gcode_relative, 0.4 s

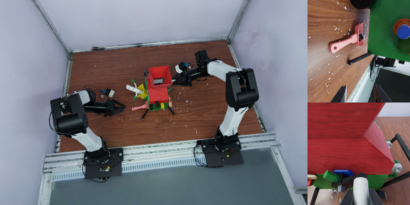R 328 -94 146, -5 94 -34, 100 5 -2, 18. L 223 196 84, 4 -91 -42, 3 -42 91, 34. Camera -199 45 936, 46 -2 -89, -9 -100 -2

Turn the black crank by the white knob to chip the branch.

T1 G91 G1 X-0.5 Y-0.5 Z0.2 A-0.1 B0.1 C0.0 S12.1
T2 G91 G1 X0.0 Y0.0 Z0.0 A0.0 B0.0 C0.0 S34.1
